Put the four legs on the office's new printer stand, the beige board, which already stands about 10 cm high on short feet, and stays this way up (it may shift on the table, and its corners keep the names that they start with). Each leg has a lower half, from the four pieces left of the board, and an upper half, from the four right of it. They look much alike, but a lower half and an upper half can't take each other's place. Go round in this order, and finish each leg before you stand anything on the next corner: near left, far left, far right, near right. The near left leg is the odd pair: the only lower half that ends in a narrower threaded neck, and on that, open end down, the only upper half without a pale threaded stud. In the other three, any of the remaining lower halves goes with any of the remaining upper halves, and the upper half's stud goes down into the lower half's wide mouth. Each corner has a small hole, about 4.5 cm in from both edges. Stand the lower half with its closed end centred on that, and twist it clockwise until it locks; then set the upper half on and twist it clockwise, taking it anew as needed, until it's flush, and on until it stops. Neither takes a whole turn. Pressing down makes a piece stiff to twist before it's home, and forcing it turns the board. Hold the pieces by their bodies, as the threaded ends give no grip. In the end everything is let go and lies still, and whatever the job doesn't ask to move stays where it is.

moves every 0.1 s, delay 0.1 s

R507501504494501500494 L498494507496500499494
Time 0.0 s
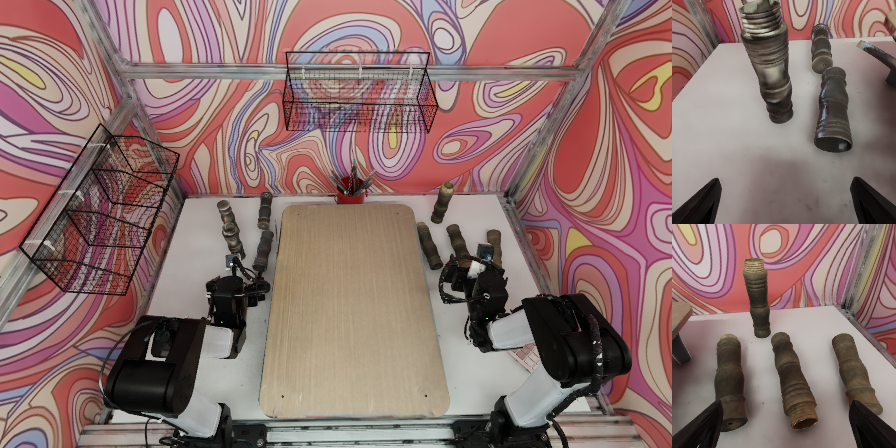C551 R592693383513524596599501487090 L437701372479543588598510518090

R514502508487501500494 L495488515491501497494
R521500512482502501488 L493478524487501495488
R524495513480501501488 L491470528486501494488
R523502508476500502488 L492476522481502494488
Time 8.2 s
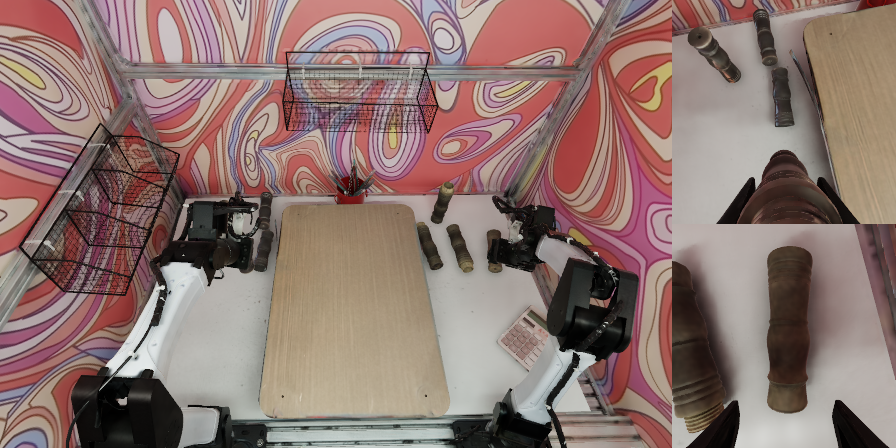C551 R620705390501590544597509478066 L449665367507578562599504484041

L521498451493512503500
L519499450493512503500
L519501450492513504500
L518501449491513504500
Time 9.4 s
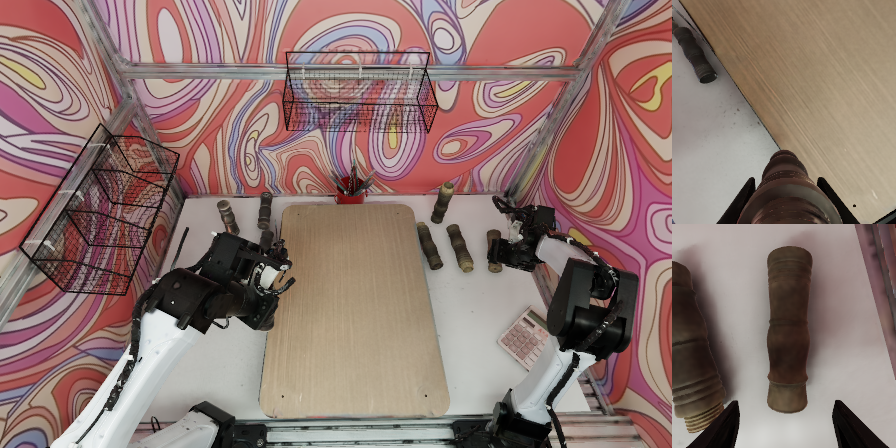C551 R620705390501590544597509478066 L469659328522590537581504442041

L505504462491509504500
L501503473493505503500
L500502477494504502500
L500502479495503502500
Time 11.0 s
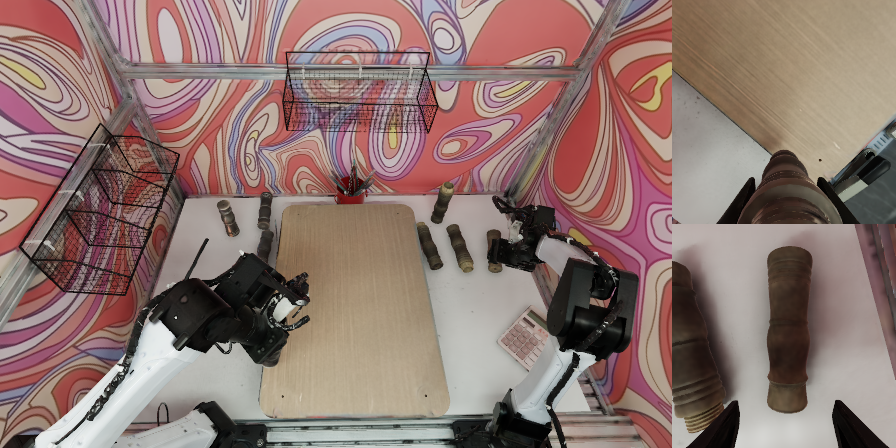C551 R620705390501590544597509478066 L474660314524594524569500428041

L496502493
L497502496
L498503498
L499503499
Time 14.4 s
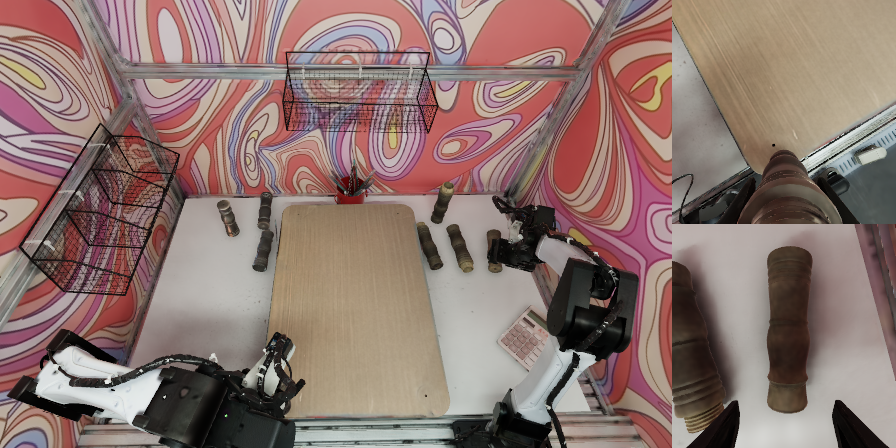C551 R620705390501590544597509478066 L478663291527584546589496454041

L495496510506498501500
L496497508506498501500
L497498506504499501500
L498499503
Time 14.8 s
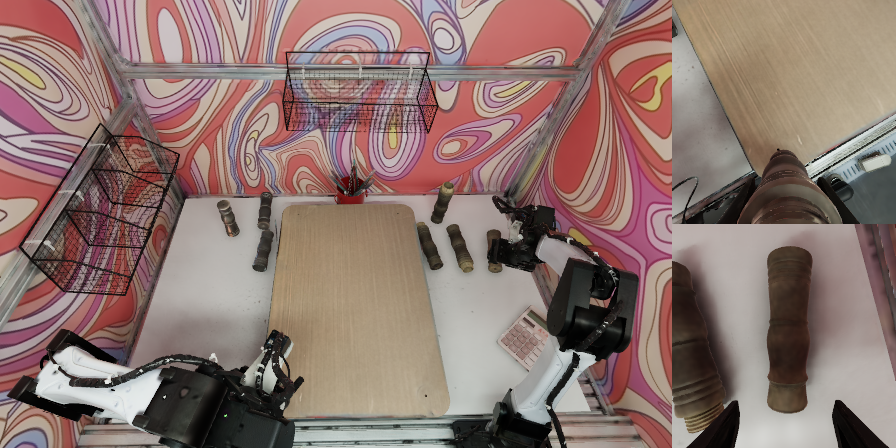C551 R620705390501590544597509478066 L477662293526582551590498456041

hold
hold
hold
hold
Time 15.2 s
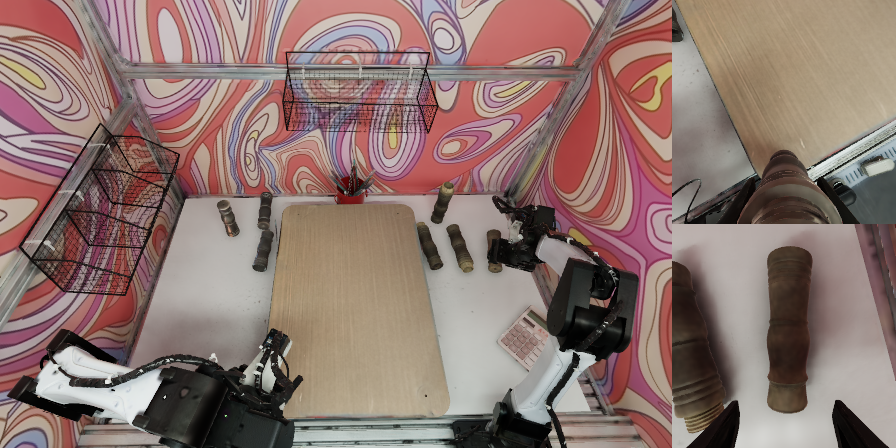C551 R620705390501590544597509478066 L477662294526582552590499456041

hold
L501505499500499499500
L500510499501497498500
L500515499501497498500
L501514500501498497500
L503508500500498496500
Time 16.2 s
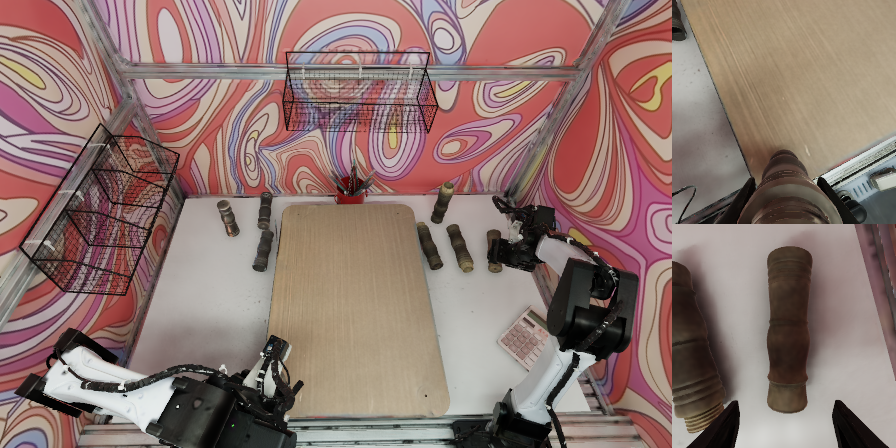C551 R620705390501590544597509478066 L477668295526579556591500459041

L500511494495501500500
L500510494495501501500
L500508494495501501500
L500509493495501501500
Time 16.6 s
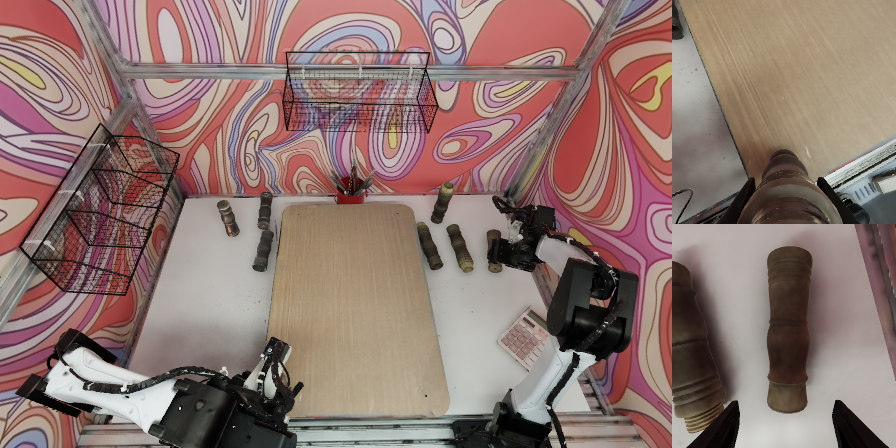C551 R620705390501590544597509478066 L477670295526578556591500459041

L499509493495501501500
L499509493495501502500
L499509494495501502500
L499509494495501502500
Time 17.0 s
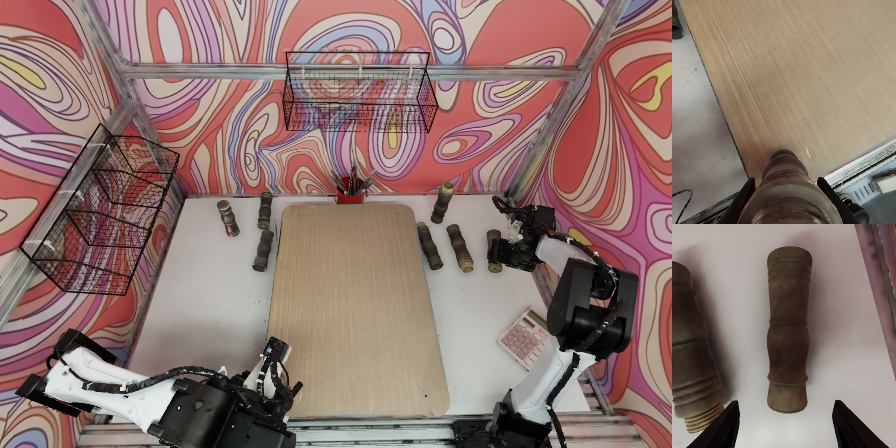C551 R620705390501590544597509478066 L477670295526578556591499459041

L499509493495501502500
L499509493495501502500
L499509493495501502500
L499509493495501502500
L499509493495501503500
L499509493495501503500
L499509493495501503500
L499509493495501502500
L499509493495501502500
L499510494495504503507
L500511496495506503500
L500512496495510503500
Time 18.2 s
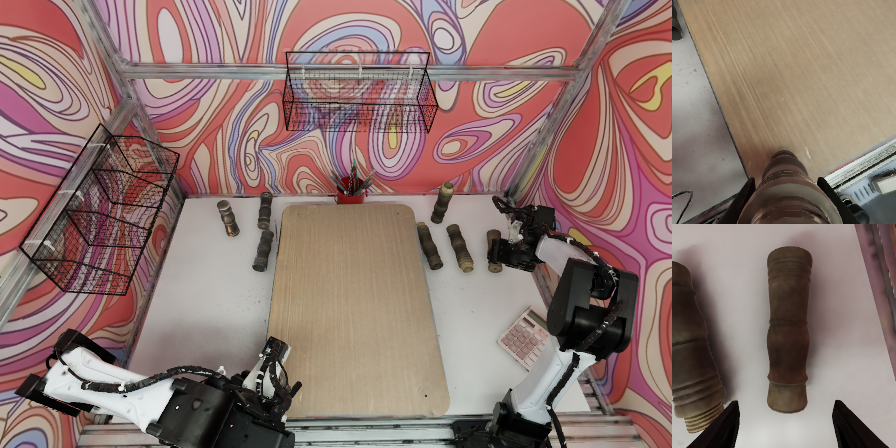C551 R620705390501590544597509478066 L477670296528578557591498458041

L500512496495514504500
L501512495496520505500
L501513494496524506500
L501512492496528507500
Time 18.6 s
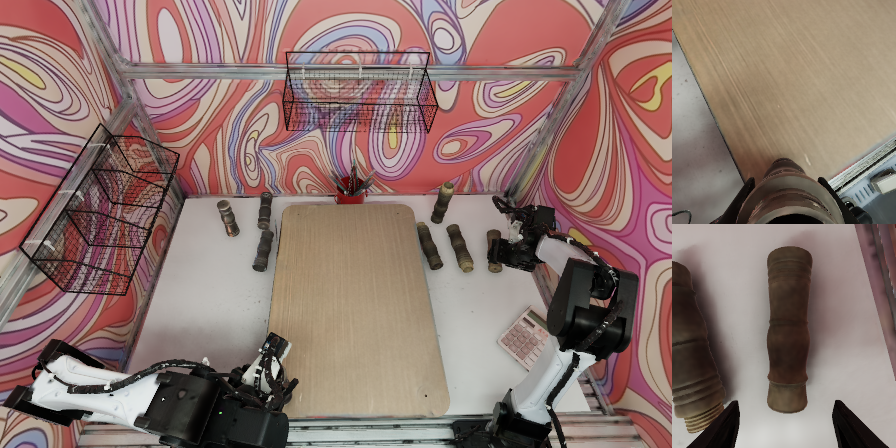C551 R620705390501590544597509478066 L477670298536576554586495450041

L501512490497532509500
L501512488498536510500
L501512487499538510500
L500512486500540510500
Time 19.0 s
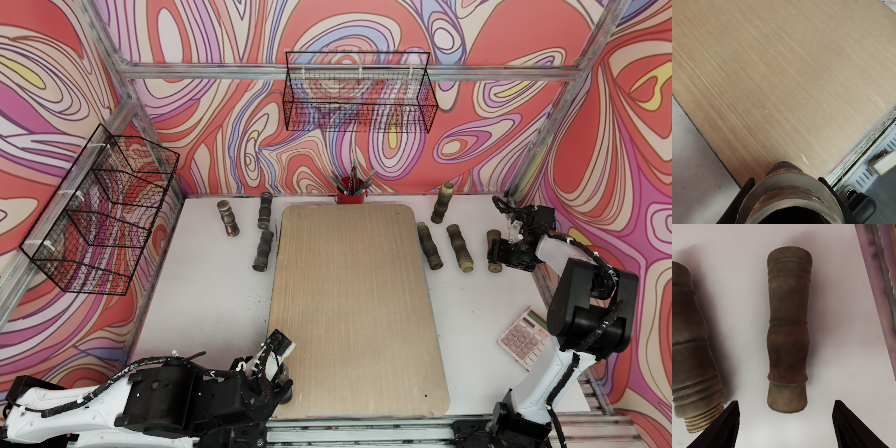C551 R620705390501590544597509478066 L478670298546576546576494435041

L499511486501541510500
L498512486502542510500
L497512486503542509500
L497512486504542508500
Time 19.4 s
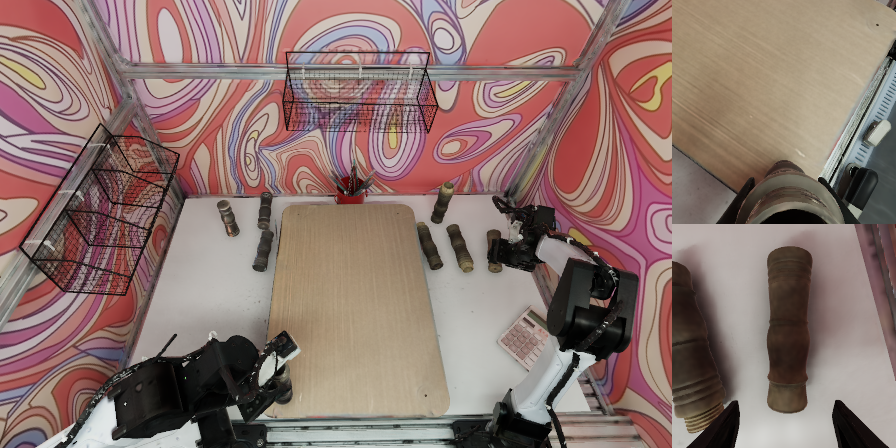C551 R620705390501590544597509478066 L478670298557577529552494415041

L497512487504542508500
L496512487504541508500
L495512487503540508500
L494512487503539507500
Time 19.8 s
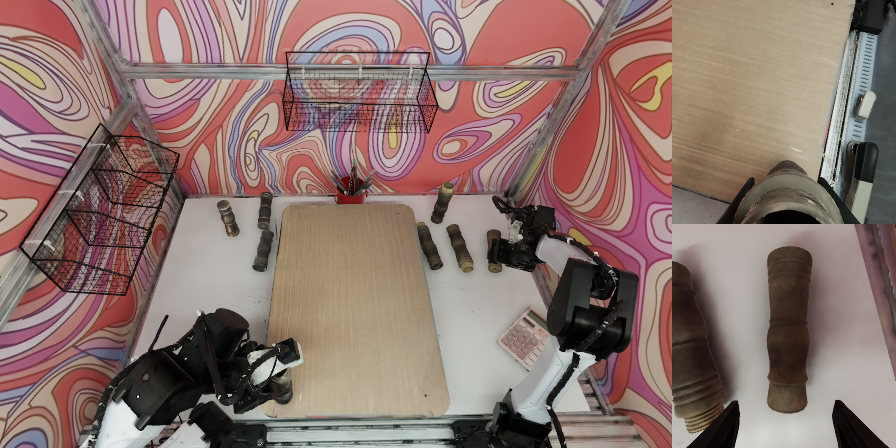C551 R620705390501590544597509478066 L479670297562577515527497404041

L493512488503537507500
L492511488503536506500
L491512489503535506500
L491511491503534506500
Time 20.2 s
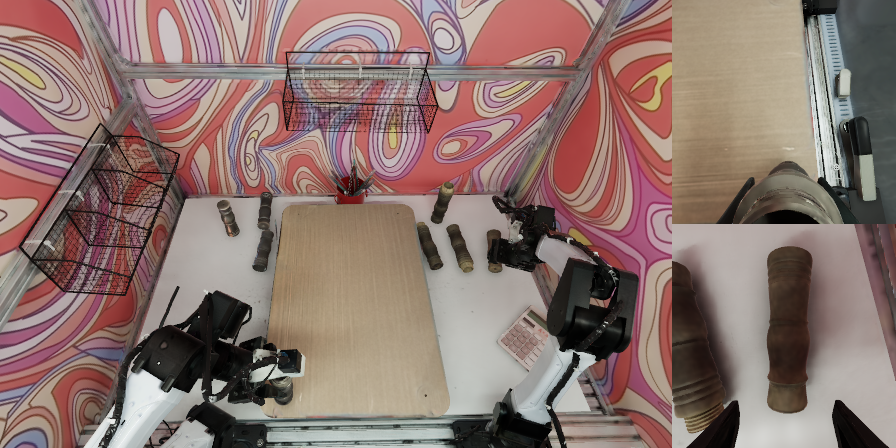C551 R620705390501590544597509478066 L480671295564577496494500400041

L490510493504532506500
L489508495504523506500
L488508496504514506500
L488508498504508506500
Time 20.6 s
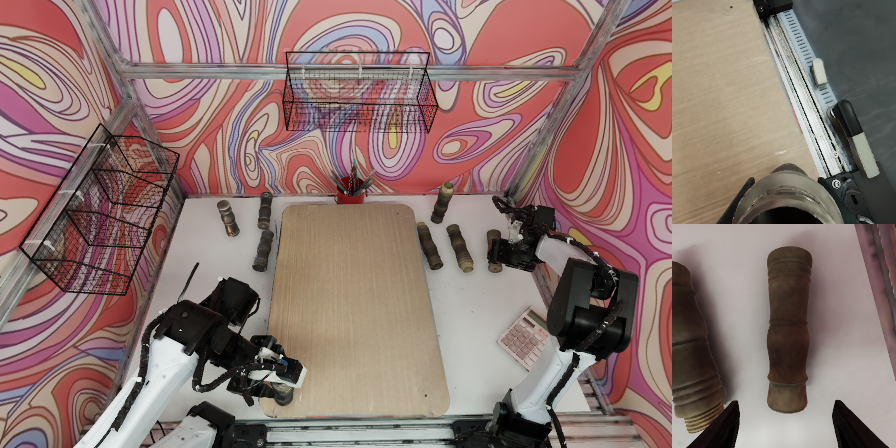C551 R620705390501590544597509478066 L480671294561576480467502406041

L489508499503504507500
L489508500503502507500
L489508500502502508500
L490508500502502507500
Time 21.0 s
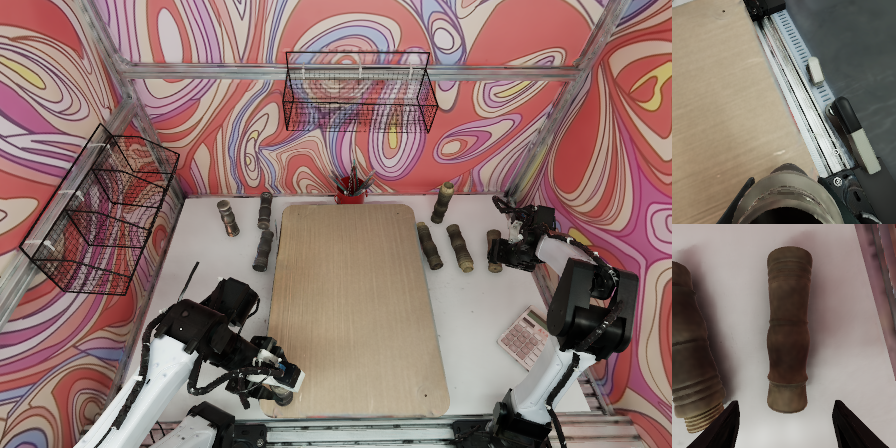C551 R620705390501590544597509478066 L480671293561576480465503406041

L490508500502502507500
L490508500502502507500
L490508500502502507500
L490508500502502508500
L490508500502502508500
L489508501502502507500
L489508501502501507514
L490508501502502508513
L493505500501502505508
L499498500
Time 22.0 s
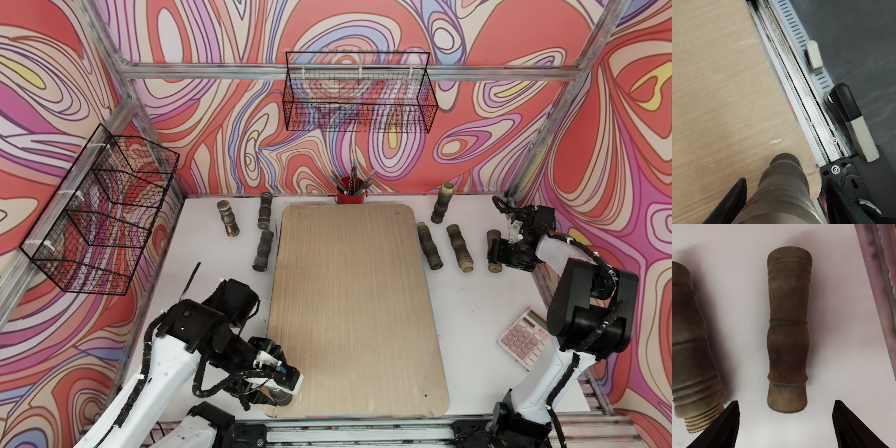C551 R620705390501590544597509478066 L476675294554582480464501407053

L502495499
L503494499500500497500
L506493500500492497514
L508492501500484497514
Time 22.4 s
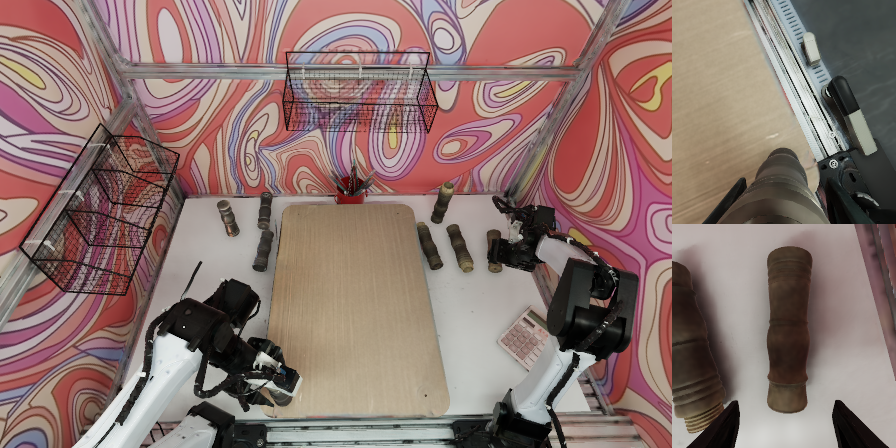C551 R620705390501590544597509478066 L476675293553582479463501407057

L510492503499477497508
L510494504499474497500
L509498506497472498500
L508499508497470499500
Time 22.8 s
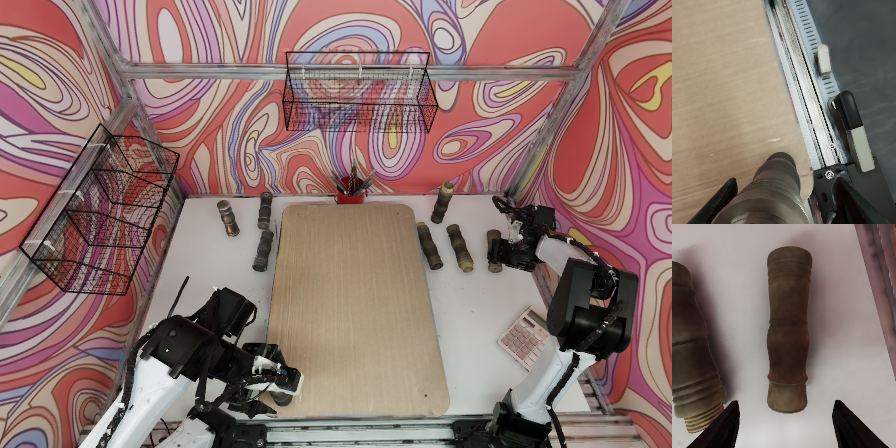C551 R620705390501590544597509478066 L477672292558581491482502402067

L508499511498469499500
L508497513499468499500
L507497515499467498500
L507496517500465498500
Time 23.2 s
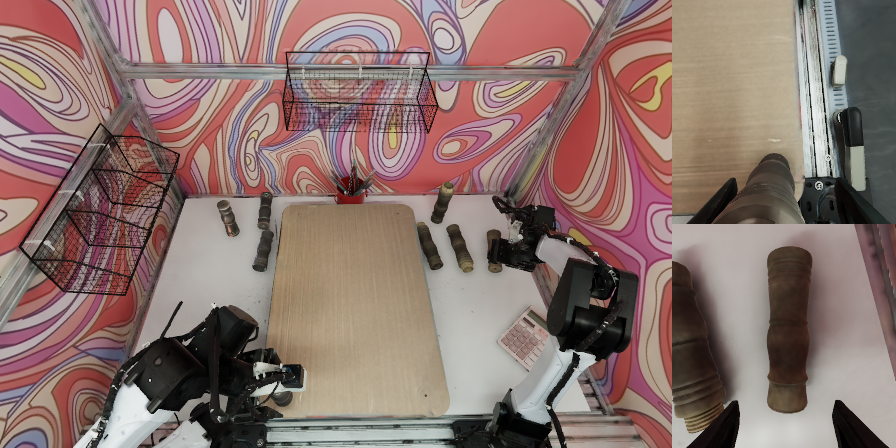C551 R620705390501590544597509478066 L479672291557582503505500400067

L506496517500464497500
L506495518501464496500
L505495518501463496500
L504495518501462495500
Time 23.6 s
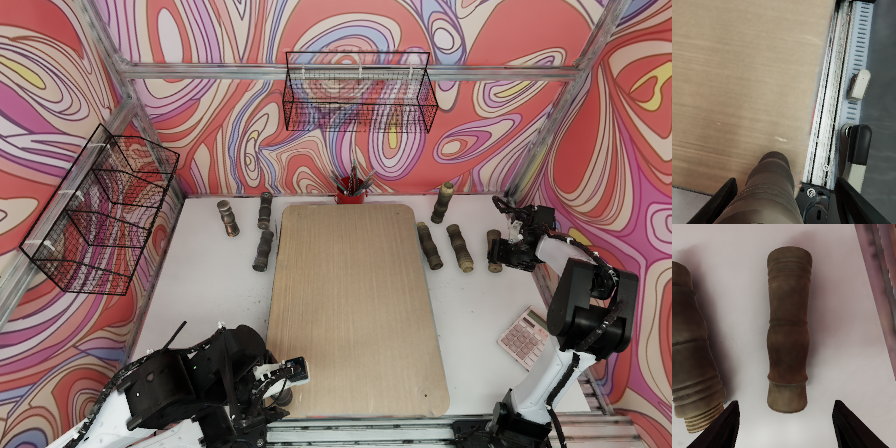C551 R620705390501590544597509478066 L479673292553583515526501404067

L504494518501462494500
L504494518501461494500
L504494517501461494500
L503493517502461494500
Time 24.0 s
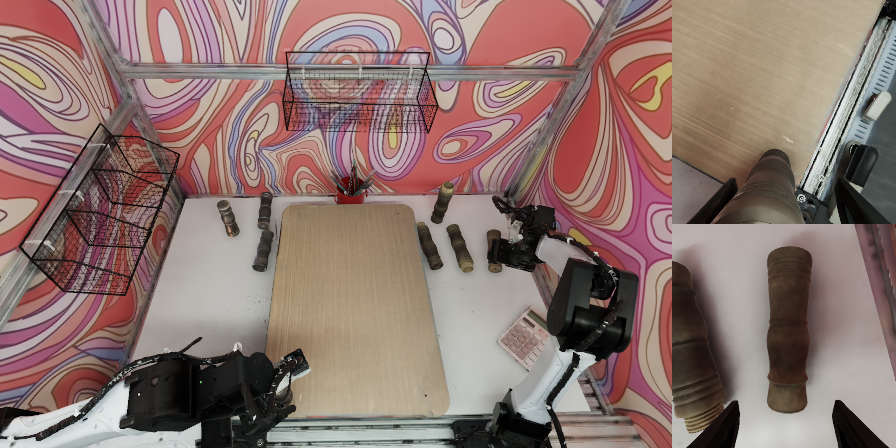C551 R620705390501590544597509478066 L480674293545585529553501415067

L502490517503461493500
L502487516504462491500
L502487515504463491500
L501488513504464491500
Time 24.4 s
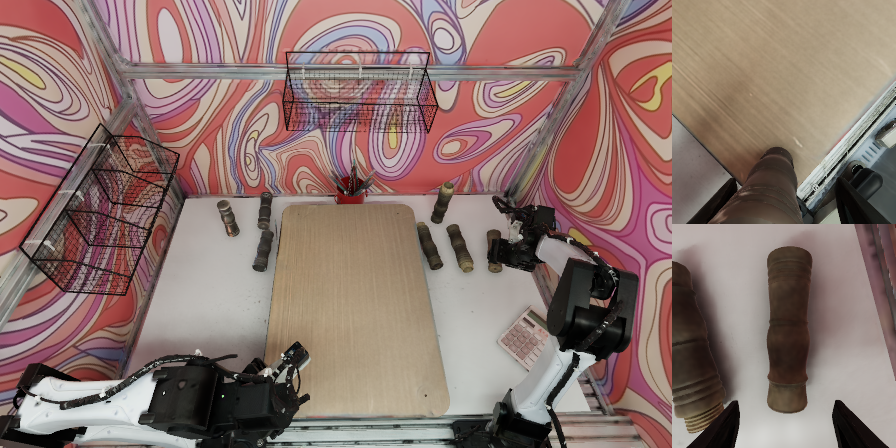C551 R620705390501590544597509478066 L479674294532585541575503434067

L500488513504464491500
L499488511504465491500
L499489511504469491500
L499490509504472492500
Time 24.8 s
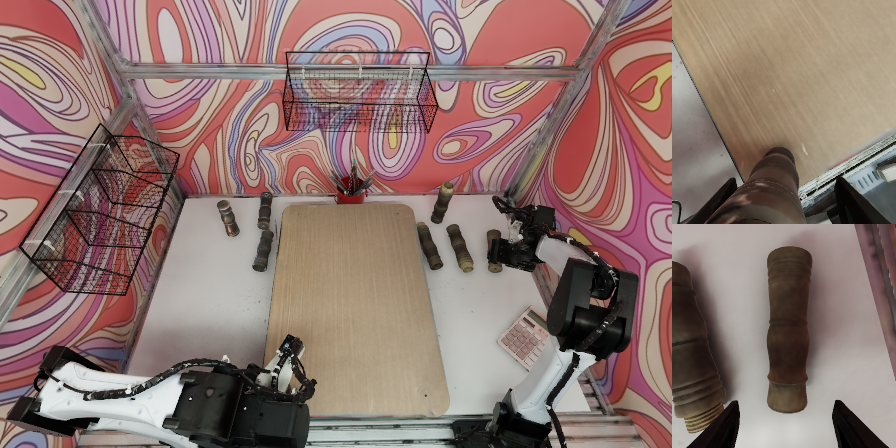C551 R620705390501590544597509478066 L479673295519585549591502460067

L499491509505478492500
L500491507505483493500
L501491507505488494500
L502491507505492495500
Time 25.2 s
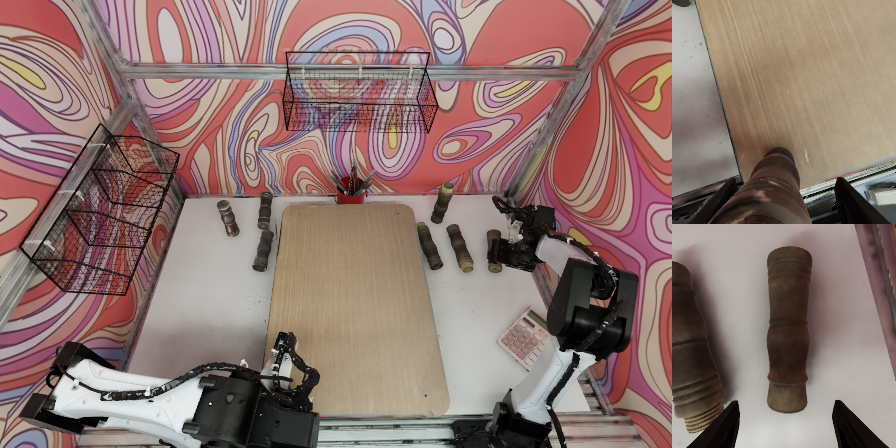C551 R620705390501590544597509478066 L479674296512584552597501476067

L503491507505495495495
L502491506505497496495
L502492506505497496492
L502493505504498497492
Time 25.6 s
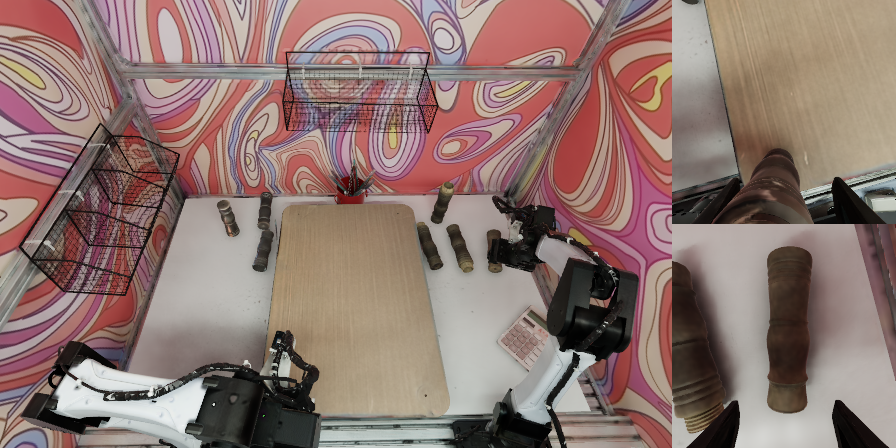C551 R620705390501590544597509478066 L479672297512583554598499479061

L502496504503499498492
L501497502502500499492
L501499501501500500492
L502499500500501499492
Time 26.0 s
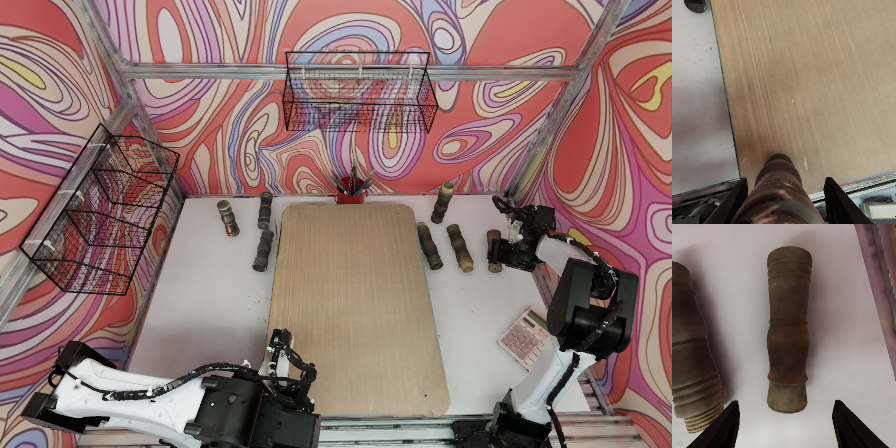C551 R620705390501590544597509478066 L478672298512582557598499481049

L504499500500501498492
L504499500500501498492
L505499499500500498492
L505499499499500498492
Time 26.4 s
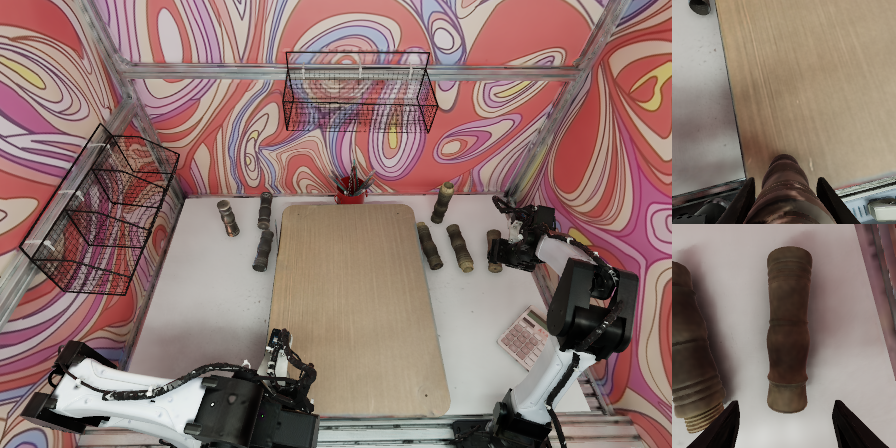C551 R620705390501590544597509478066 L478672298511582557598501481041

L505499499499500498495
L504499499499500498495
L504499499499500498506
L504499499
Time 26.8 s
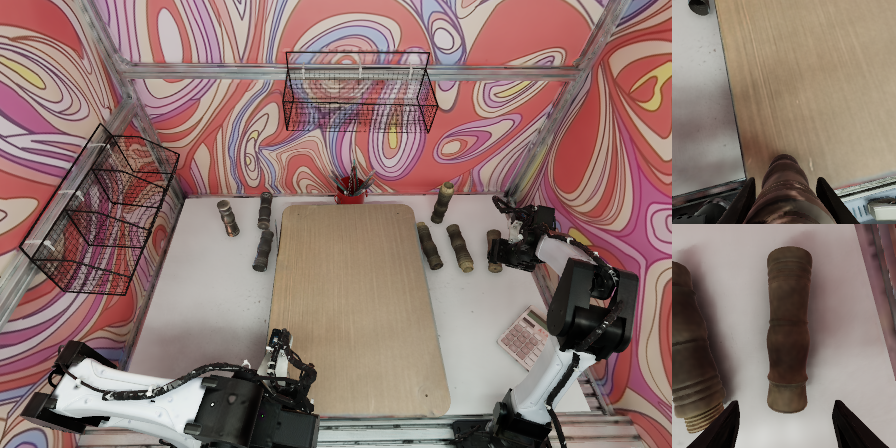C551 R620705390501590544597509478066 L478671298511582557598501480041

L504500499
L504500499
L503500499
L502500499
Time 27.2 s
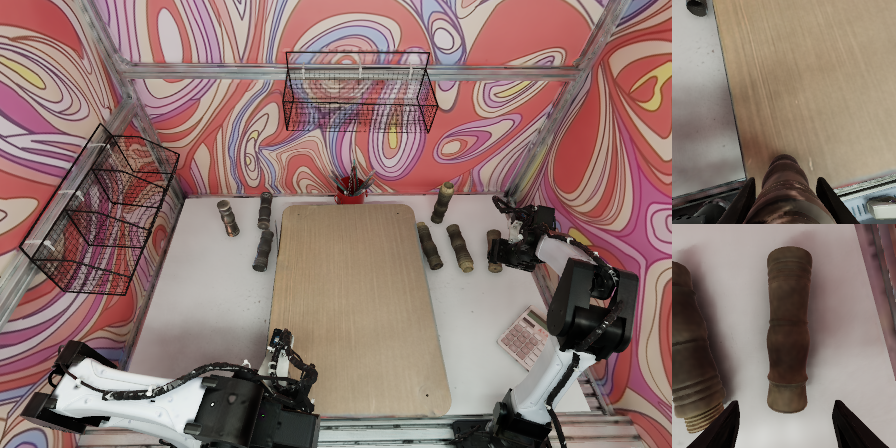C551 R620705390501590544597509478066 L479671298512582557598500479041

hold
hold
hold
hold
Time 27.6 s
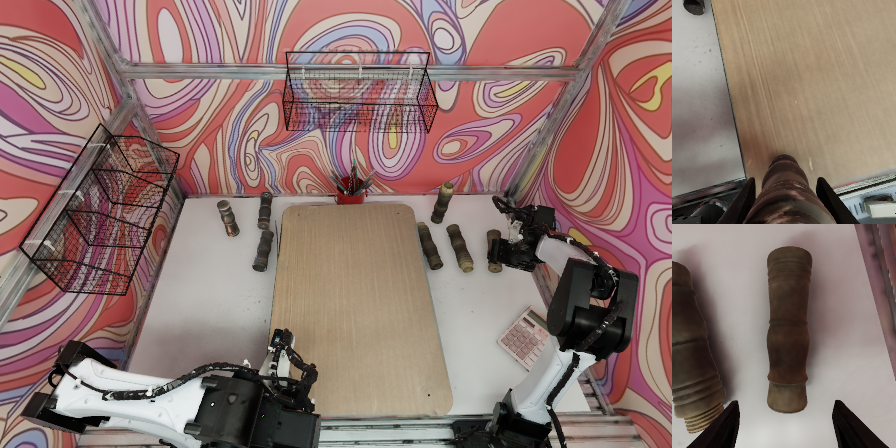C551 R620705390501590544597509478066 L479671298512582556598499479041

hold
L500502500500504500500
L500503500500508500500
L501505501501515500500
L499507502502520502500
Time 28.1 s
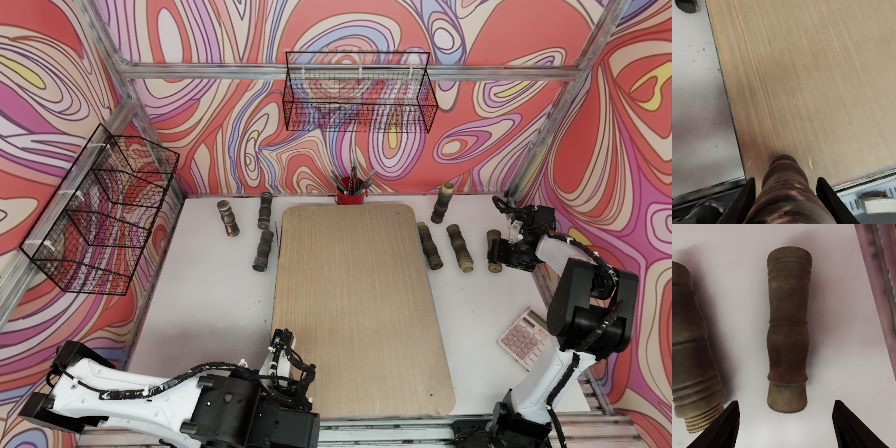C551 R620705390501590544597509478066 L480671297518582554597495475041

L498508503503524504500
L499510503503525505507
L499510502504526506500
L500510501504527506500
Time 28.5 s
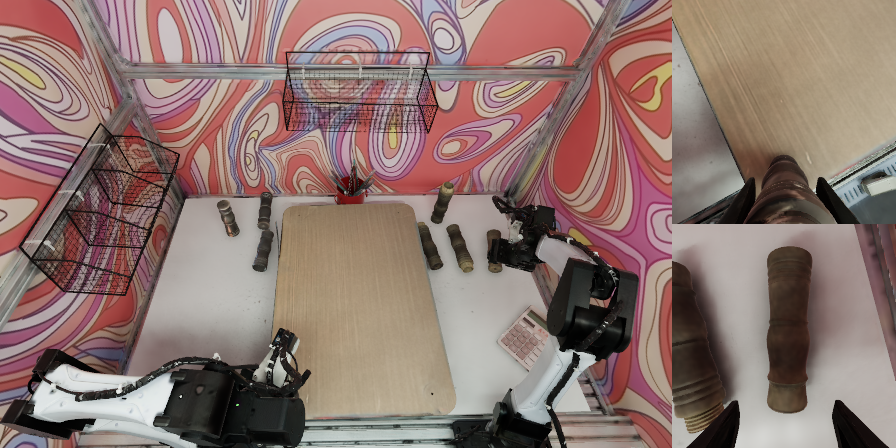C551 R620705390501590544597509478066 L480671298531581550589494454041

L500509500503528507500
L499509499503528507500
L500508498503529507500
L502508496503531506500
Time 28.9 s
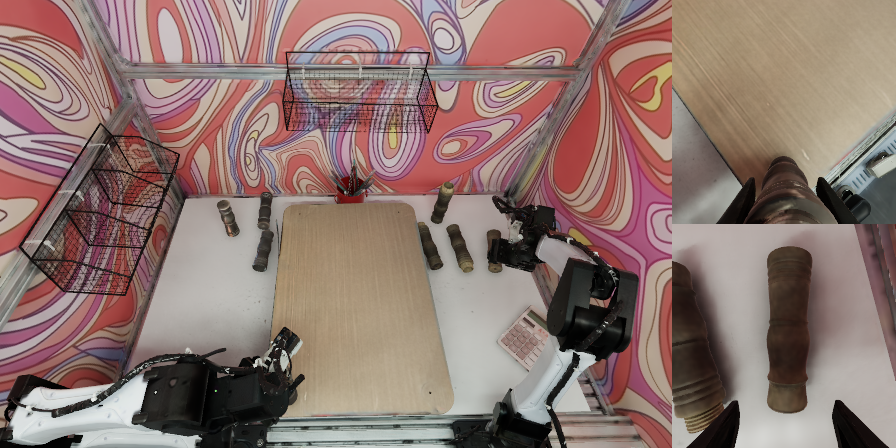C551 R620705390501590544597509478066 L480671298542580543577494437041

L502508496503525506500
L502508495503519505500
L502508495503513505500
L501508496502509503500
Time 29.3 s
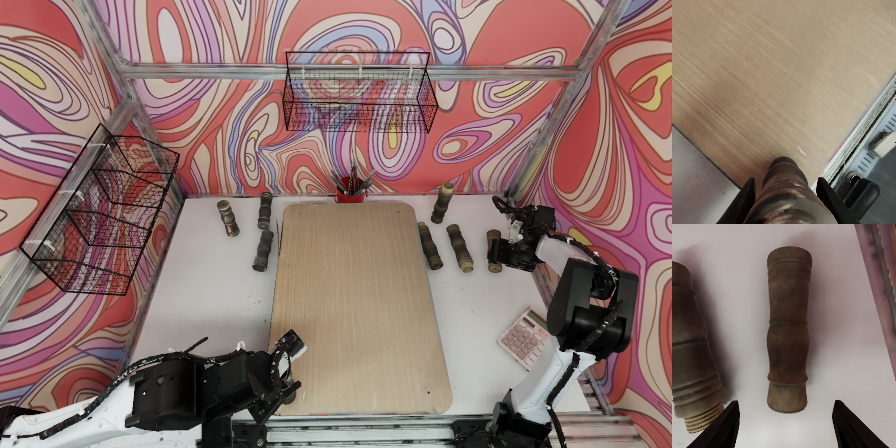C551 R620705390501590544597509478066 L480671298546580537566497425041

L500508497501506503500
L500508497501505502500
L499508497500503503500
L499508497499502503500
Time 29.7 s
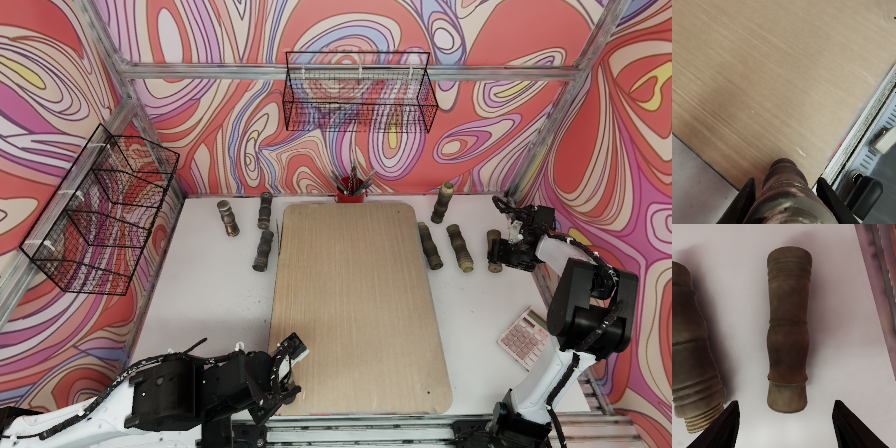C551 R620705390501590544597509478066 L481672298548580537564498423041

L498508498499502503500
L498508498499501503500
L498508497498502503500
L497508497498501504500
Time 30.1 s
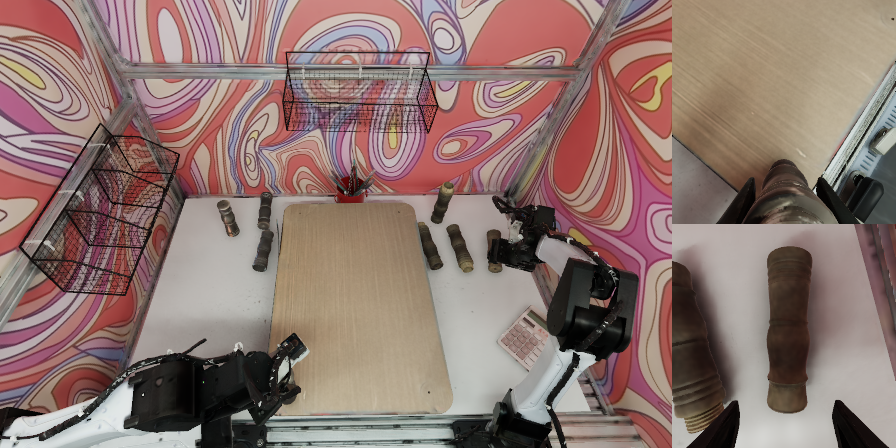C551 R620705390501590544597509478066 L481672298548579538563499422041

L497508497498501504500
L497507497498501504500
L497507497498501504500
L498507497498505504500
L498507498498509504500
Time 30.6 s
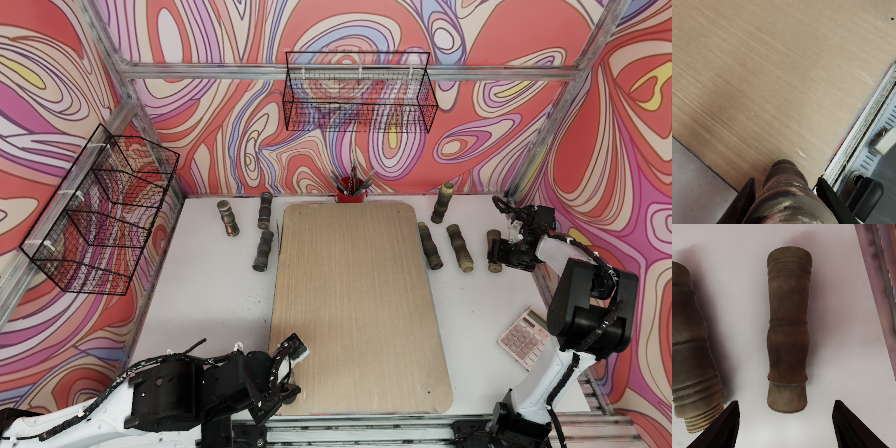C551 R620705390501590544597509478066 L481672298549579537562499422041

L499507498499516504500
L499507497499522504500
L499507495500527504500
L499507493501530504500
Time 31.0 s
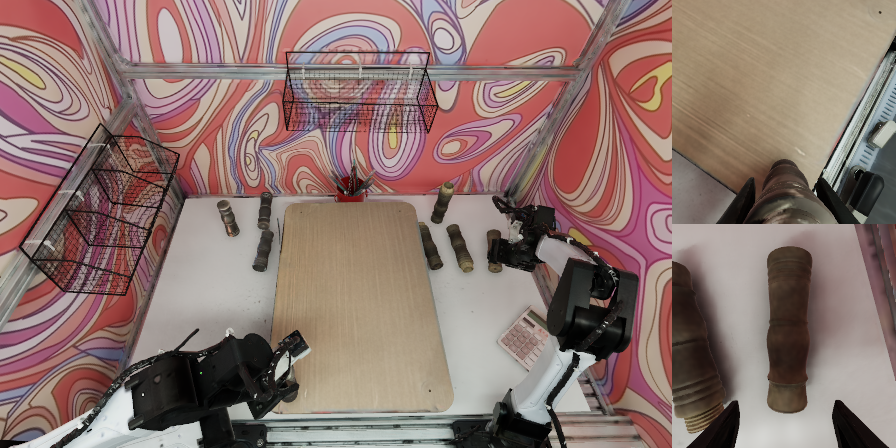C551 R620705390501590544597509478066 L482672300553579530553497415041

L499506490502532504500
L499506490502532505500
L498506490501532505500
L496506490501531505500
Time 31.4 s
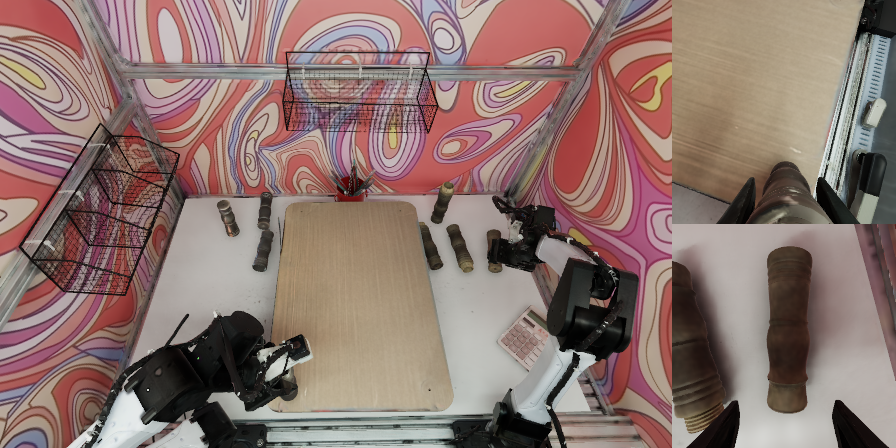C551 R620705390501590544597509478066 L482672299559578518531498405040

L494504490501529505500
L494500490502528503500
L495496491502520502507
L495495492501512501500
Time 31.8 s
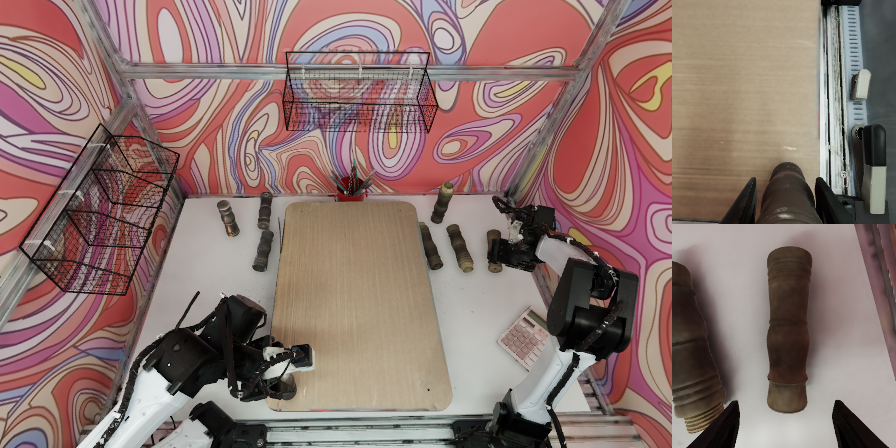C551 R620705390501590544597509478066 L482675298559580501502500400039

L495495492500507501500
L495495493499503501500
L495495494
L495495494
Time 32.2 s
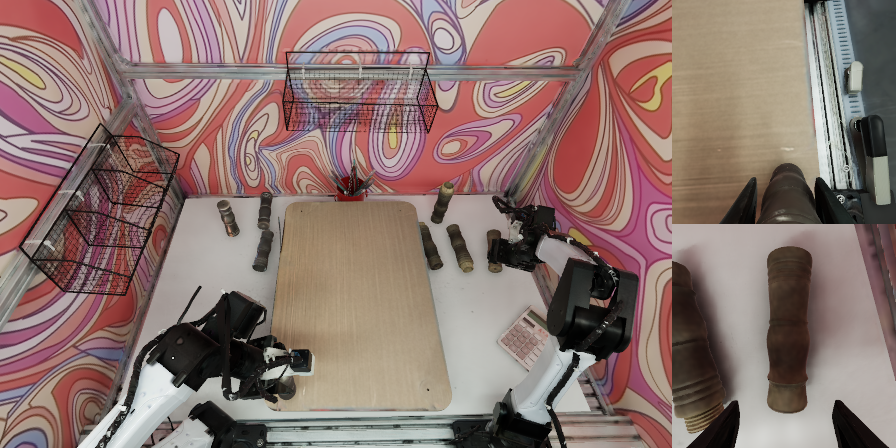C551 R620705390501590544597509478066 L482675298560580499497502400038

L496495494
L497495494
L499495495
L501495496
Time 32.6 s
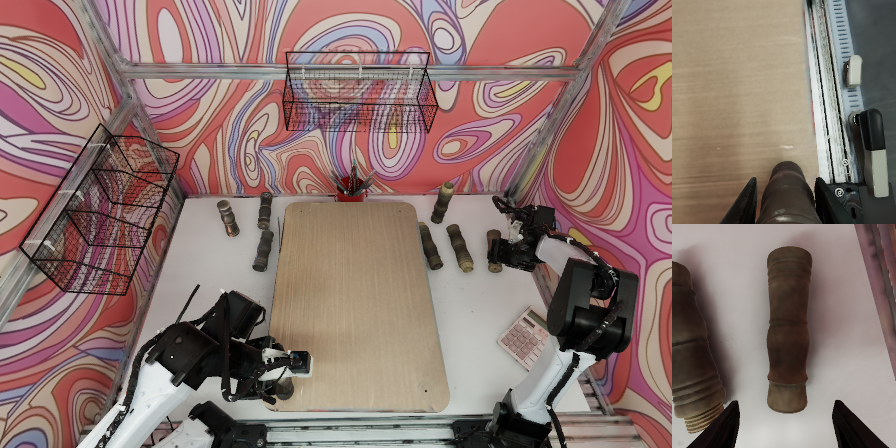C551 R620705390501590544597509478066 L480675297557582499496501400038

L502495497
L503495498
L504495499
L504496500
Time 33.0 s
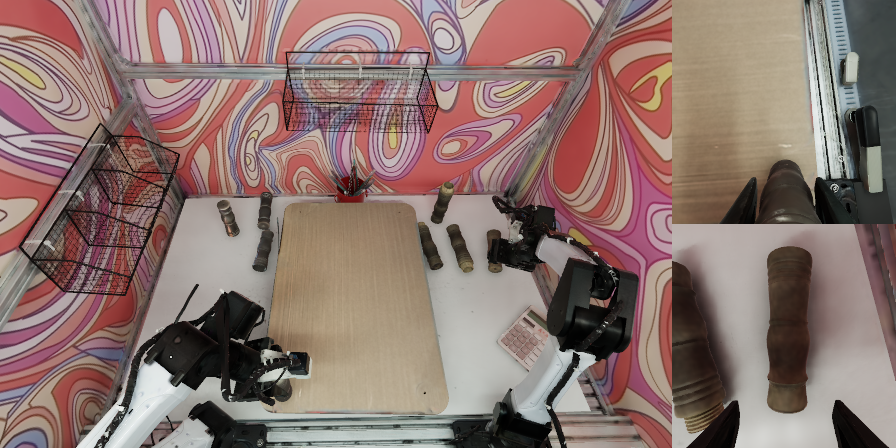C551 R620705390501590544597509478066 L480675297556583498496500400038

L504496500
L504496500
L504496500
L504497501
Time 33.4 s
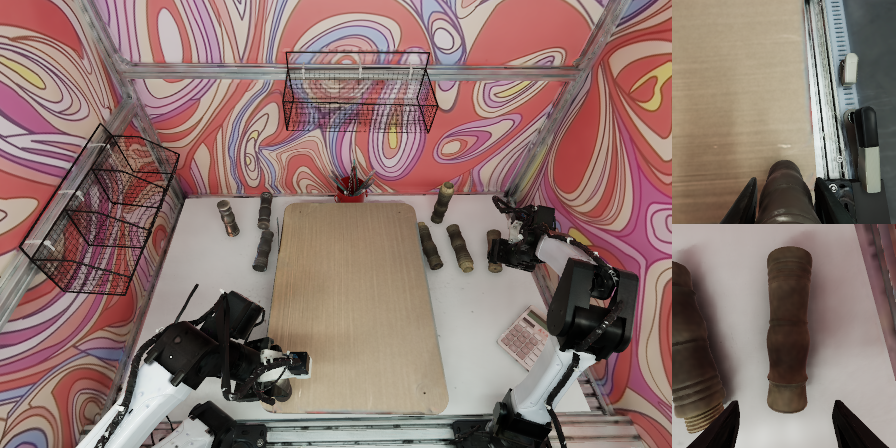C551 R620705390501590544597509478066 L480675296556583497497499400038

L504497501
L504497501
L503497501
L503497502
